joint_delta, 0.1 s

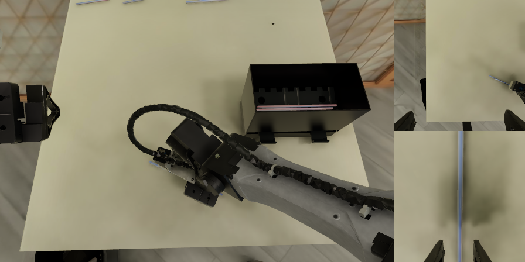R joints 45 102 61 -39 -3 -18, 232 17 32, 9 15 -98, 90 -44 1, 32. L joints 12 78 99 -84 7 12, 279 271 312, 46 -3 -89, -2 -100 2, 93. Camera 101 44 654, 38 -4 -92, -5 -100 2

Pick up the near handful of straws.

R501518508514498508499
